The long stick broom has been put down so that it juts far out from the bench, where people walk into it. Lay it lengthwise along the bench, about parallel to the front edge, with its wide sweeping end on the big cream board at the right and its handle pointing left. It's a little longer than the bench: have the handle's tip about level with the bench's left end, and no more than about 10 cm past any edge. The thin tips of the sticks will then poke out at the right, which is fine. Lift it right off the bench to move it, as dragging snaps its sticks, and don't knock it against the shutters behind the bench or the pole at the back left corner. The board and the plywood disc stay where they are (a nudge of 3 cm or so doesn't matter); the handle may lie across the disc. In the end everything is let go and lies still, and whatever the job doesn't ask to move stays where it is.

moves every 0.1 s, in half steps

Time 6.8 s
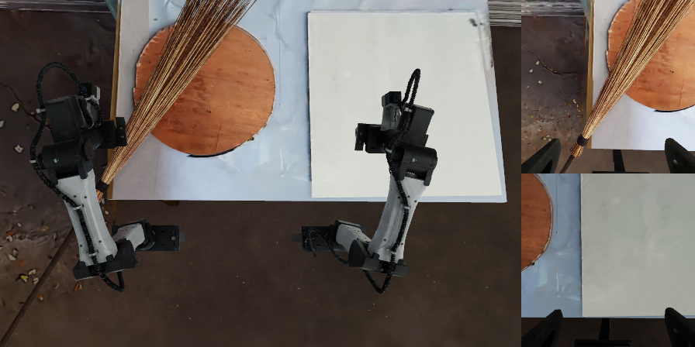C580 R590742319499590544600503498094 L418741320498587549600501502094

L508520514499506503500
L513540527495514504500
L521558541494522507500
L524562555497526510500
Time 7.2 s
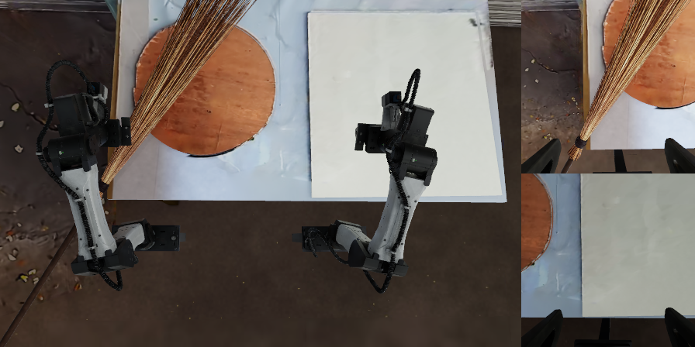C580 R590742319499590544600503498094 L420748322501590544600501497094

L523560557498528512500
L522560558501528513500
L520560559501528513500
L520560554501528513500
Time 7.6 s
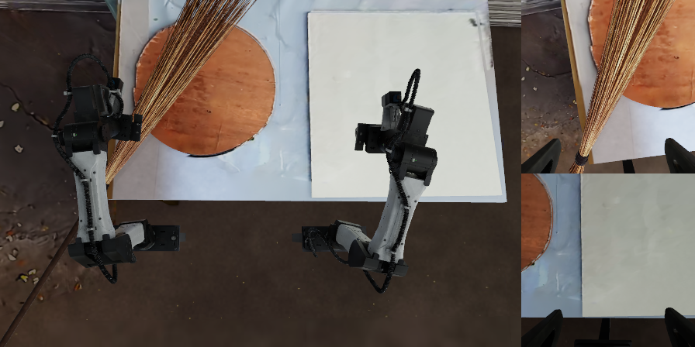C580 R590742319499590544600503498094 L424760329503592540598504483094

L519562557501528513500
L521564556501530513500
L519562553501528513500
L519566551501528513500
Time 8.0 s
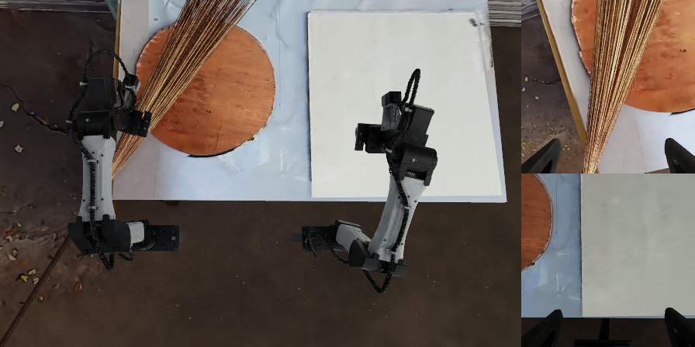C580 R590742319499590544600503498094 L427771336505593536595507470094

L517562547500528511500
L516556543500526511500
L515546537502522510500
L514538529501520508500
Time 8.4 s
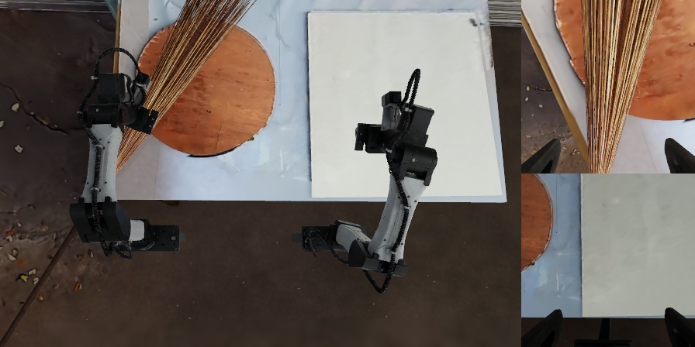C580 R590742319499590544600503498094 L429780341505594534591509460094

L510532524501516508500
L506528521500514506500
L506526515500512506500
L507524512498510505500
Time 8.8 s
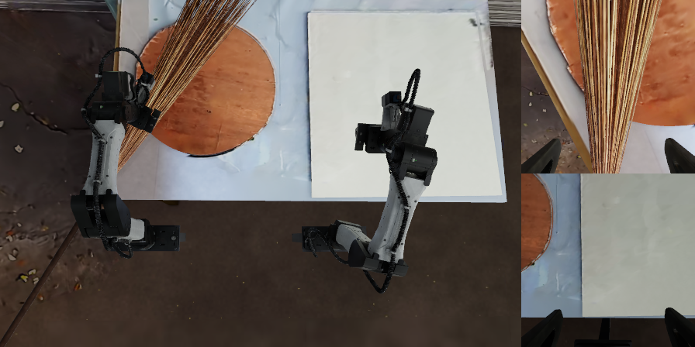C580 R590742319499590544600503498094 L429784344505594534589511455094

L508524510498510505500
L509524511498510505500
L508524510498510505500
L507518508499508503500
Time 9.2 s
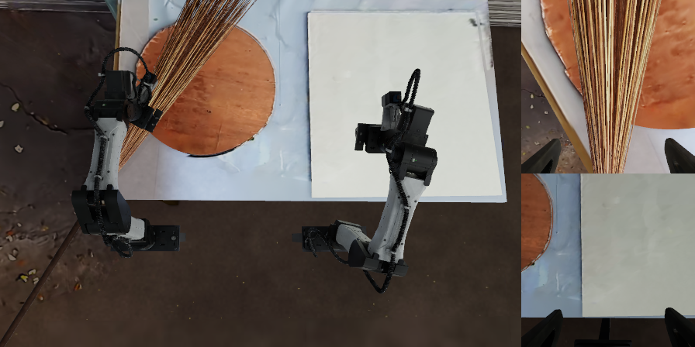C580 R590742319499590544600503498094 L430786345505594533587512453094

L506514504499506503500
L505510502499506503500
L505508502
L504508500
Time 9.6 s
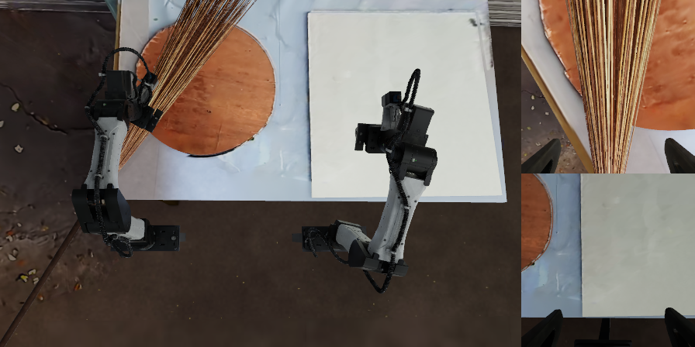C580 R590742319499590544600503498094 L430786345505594534587512452094

L504508500
L504508500
L503508501
L500504500
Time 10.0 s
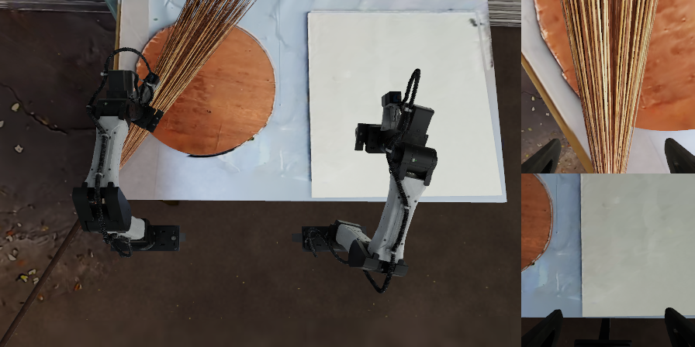C580 R590742319499590544600503498094 L430787345505594533586512450094

hold
hold
hold
L501528508
L501556519
